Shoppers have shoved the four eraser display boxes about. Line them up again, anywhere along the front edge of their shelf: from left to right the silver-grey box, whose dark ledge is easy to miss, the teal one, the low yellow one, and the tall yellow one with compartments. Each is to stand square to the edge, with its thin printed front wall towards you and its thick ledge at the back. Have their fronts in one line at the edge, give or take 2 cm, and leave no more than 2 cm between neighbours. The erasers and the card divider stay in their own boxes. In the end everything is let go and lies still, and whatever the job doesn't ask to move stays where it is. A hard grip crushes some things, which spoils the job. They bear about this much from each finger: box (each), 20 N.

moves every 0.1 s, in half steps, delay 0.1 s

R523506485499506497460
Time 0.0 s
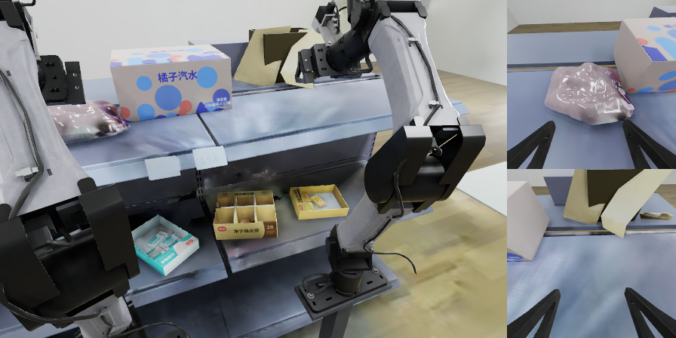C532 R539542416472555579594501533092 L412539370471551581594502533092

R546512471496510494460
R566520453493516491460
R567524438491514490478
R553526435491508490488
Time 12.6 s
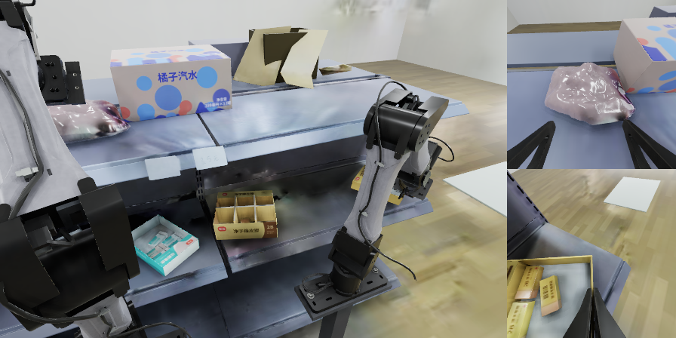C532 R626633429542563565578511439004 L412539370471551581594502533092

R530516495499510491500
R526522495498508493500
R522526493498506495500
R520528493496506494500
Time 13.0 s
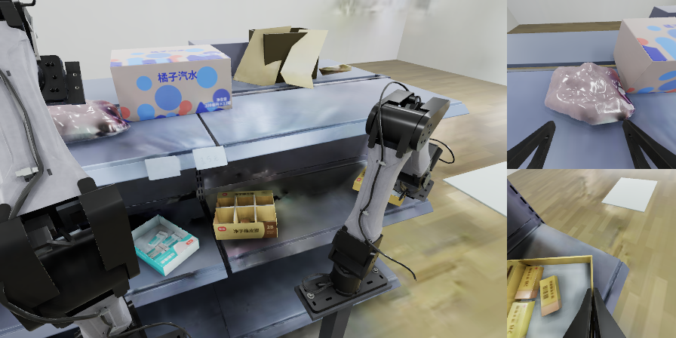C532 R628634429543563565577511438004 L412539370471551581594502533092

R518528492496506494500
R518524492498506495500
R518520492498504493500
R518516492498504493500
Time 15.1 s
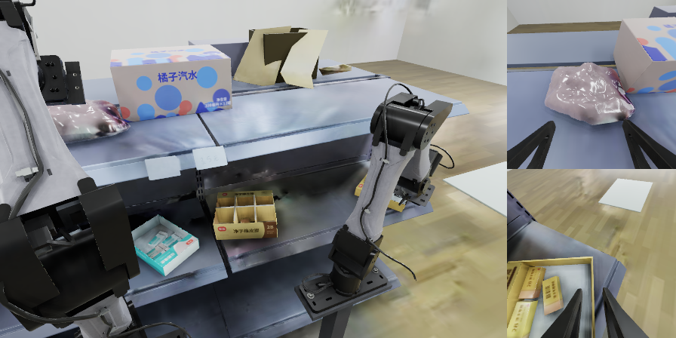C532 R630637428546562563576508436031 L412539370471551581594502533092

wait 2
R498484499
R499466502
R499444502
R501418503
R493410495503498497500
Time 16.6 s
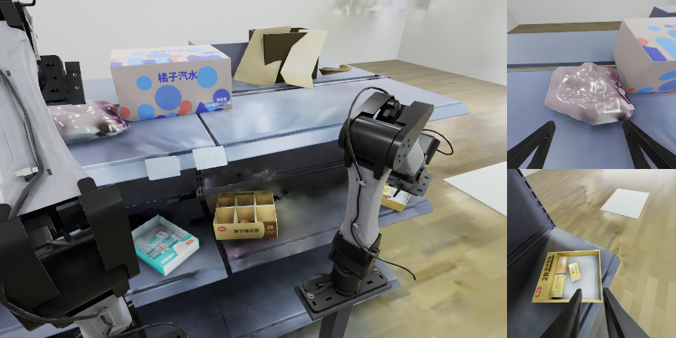C532 R617621420547558566578508438031 L412539370471551581594502533092

R405504480501490496500
R407502481504492495500
R410502482504494495500
R415506482504496495500
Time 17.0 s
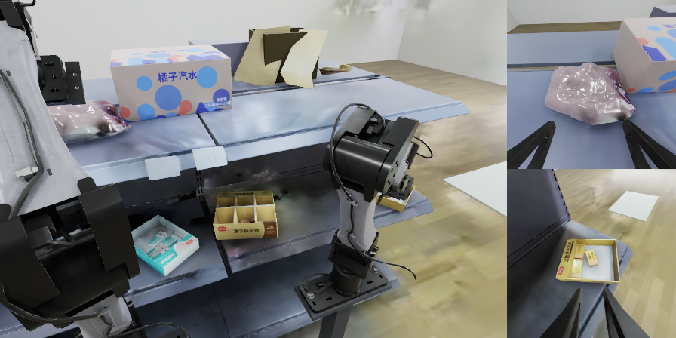C532 R602622418542556571583507445031 L412539370471551581594502533092

R417506483502496494500
R417508481502496494500
R420510480500496494500
R421512478500496496500
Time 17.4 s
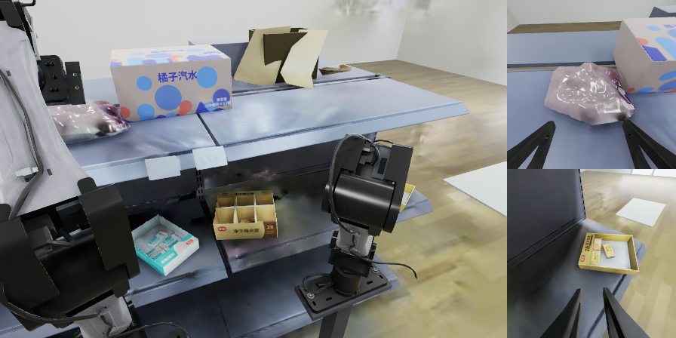C532 R587621417539551576587506451031 L412539370471551581594502533092

R421514476498496495500
R424514475497498497500
R425512471498498495500
R429512468498498495500
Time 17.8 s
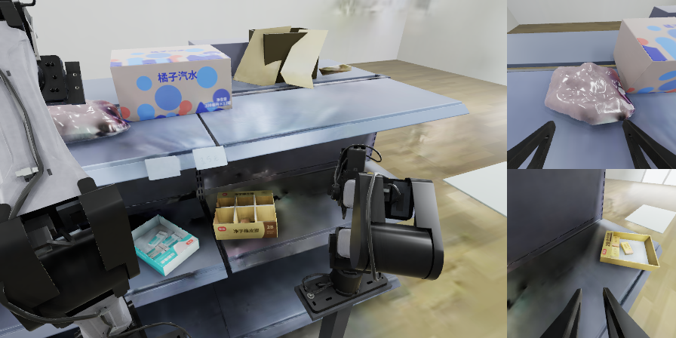C532 R571621416533547582592505460031 L412539370471551581594502533092

R435512464496500494500
R438510461496500494500
R441508458497498492500
R444502457499498491500
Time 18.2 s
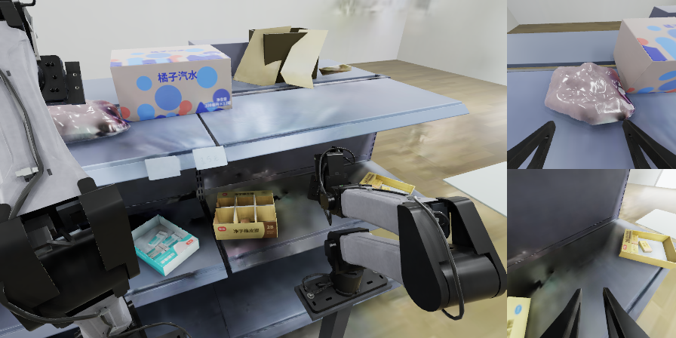C532 R555620414524546586596504471031 L412539370471551581594502533092

R474500466499504491500
R474496466499504491500
R469488464502502490500
R446480462504492491500
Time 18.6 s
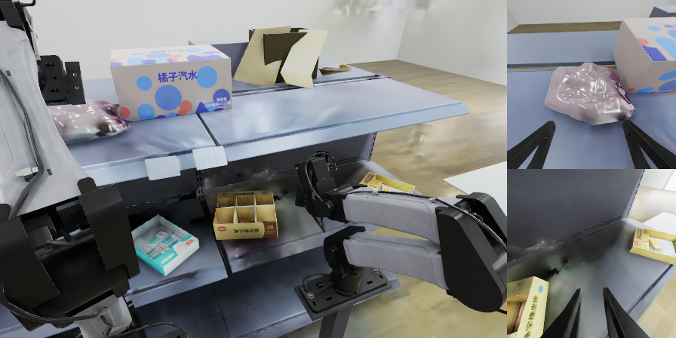C532 R545620409519545588597503478031 L412539370471551581594502533092

R445476464502492490500
R451478466500494489500
R465482474500496489500
R466490478497498490500
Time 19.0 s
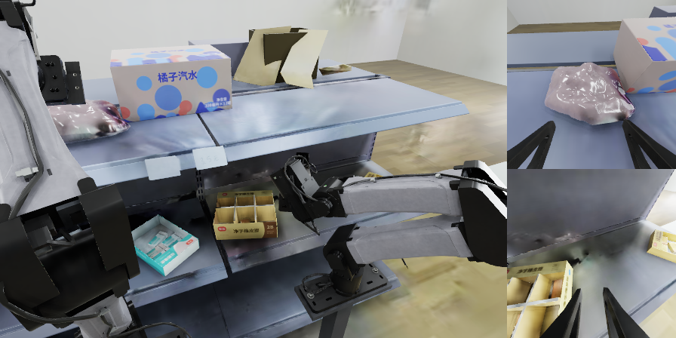C532 R531618404507545589600501491031 L412539370471551581594502533092

R464494482494498489500
R475494488495498490500
R477500493493498491500
R482504497490498492500
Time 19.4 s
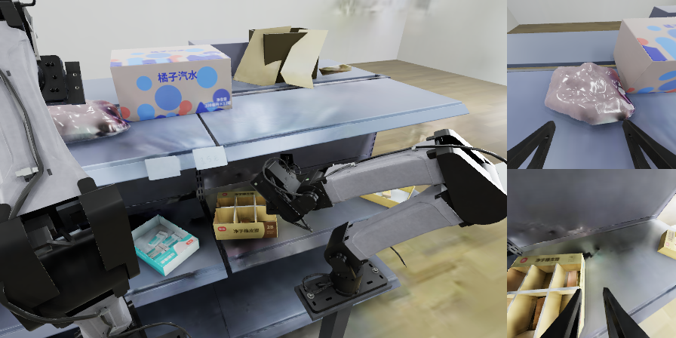C532 R523619402504549587600498496031 L412539370471551581594502533092

R475502497490496492500
R475510497486494492500
R480514496483494493500
R484512498484496496500
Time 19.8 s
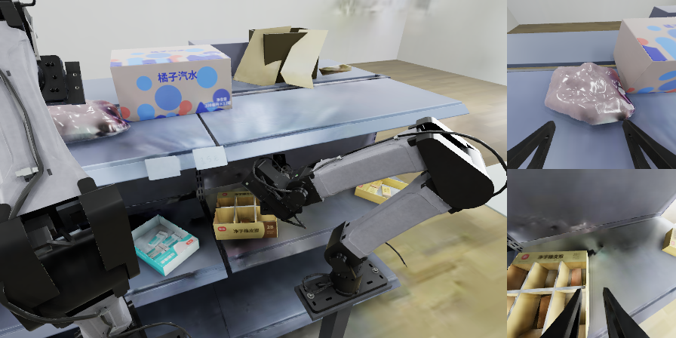C532 R519621402504554584600495498031 L412539370471551581594502533092

R490508498489498496500
R501510496489500496500
R508512497491502496500
R508512497489502496500
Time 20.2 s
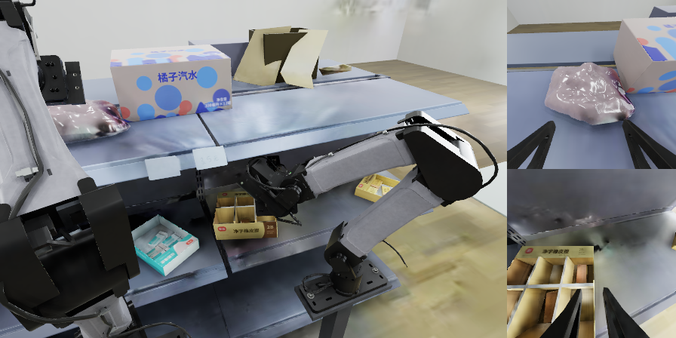C532 R516623402502558581600495501031 L412539370471551581594502533092

R508516497489502496500
R508514497489502496500
R508506497493502497500
R507500498495502496500
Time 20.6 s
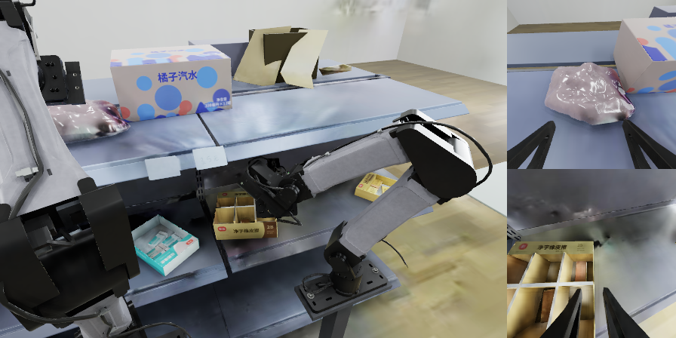C532 R517626402503562578600495501031 L412539370471551581594502533092

R507498498
R507496498
R507496498
R509496499
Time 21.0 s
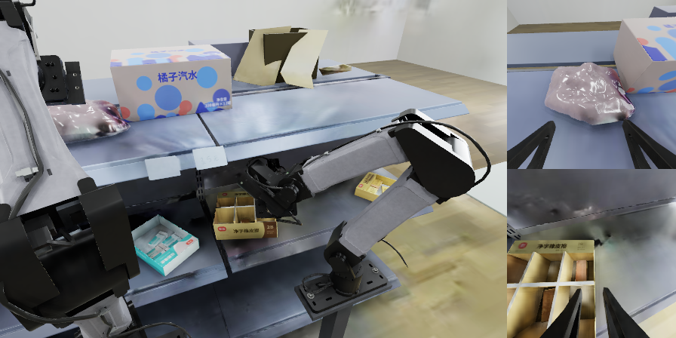C532 R516626402502563577600496501031 L412539370471551581594502533092

R510500497
R510500497
R507500498
R504498501
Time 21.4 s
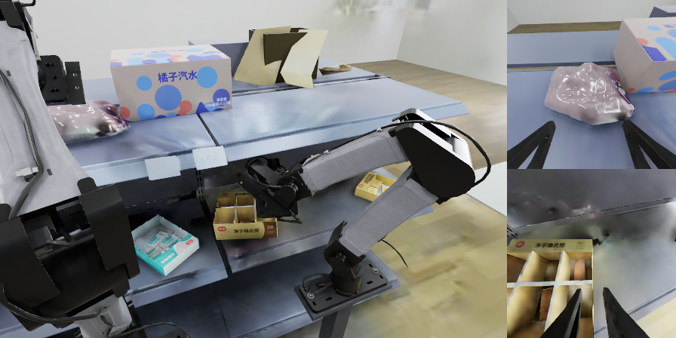C532 R517626402504564577600494500031 L412539370471551581594502533092

R501496503
R499496502
R499496502
R501496503
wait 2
R498508499495500502500
R495516496490500505500
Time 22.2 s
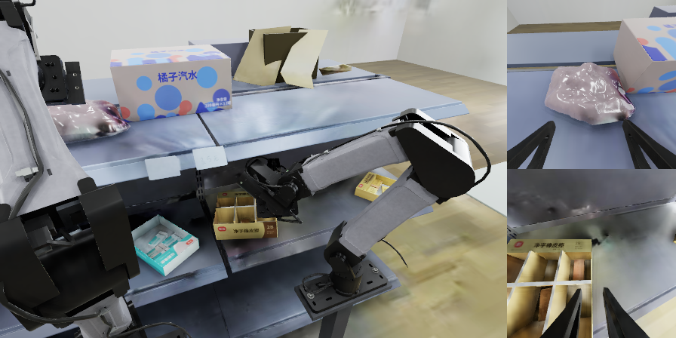C532 R518626402505564577600493500031 L412539370471551581594502533092

R493522495488498504500
R491528495486498503500
R492530493484498502500
R493528495483498504500
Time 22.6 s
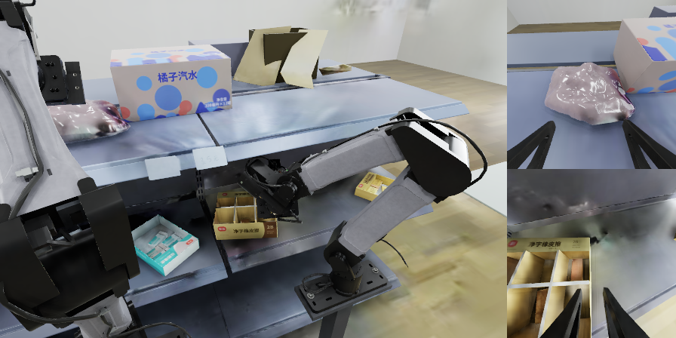C532 R518628402506566575600493499031 L412539370471551581594502533092

R491526495485498505500
R491526495486498503500
R490522494489496502500
R489516496492496503500
